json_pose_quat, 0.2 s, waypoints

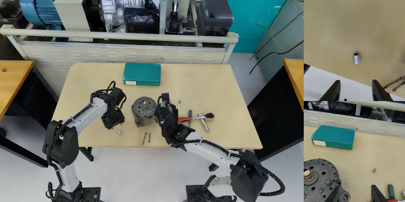R 364 -109 221, 93 -1 -36, 3 -99 10, 41. L 324 143 87, -1 -5 -100, 46 -88 4, 43. Camera -99 -23 948, 56 -2 -83, -2 -100 1
{"right": {"position": [0.364, -0.109, 0.221], "rotation": [0.035, 0.824, 0.040, 0.564], "gripper": 0.041}, "left": {"position": [0.324, 0.143, 0.087], "rotation": [0.025, 0.971, 0.239, -0.009], "gripper": 0.043}}

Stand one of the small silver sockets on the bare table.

{"right": {"position": [0.395, -0.130, 0.229], "rotation": [0.028, 0.822, 0.050, 0.567], "gripper": 0.042}, "left": {"position": [0.321, 0.134, 0.067], "rotation": [0.006, 0.966, 0.257, -0.006], "gripper": 0.042}}
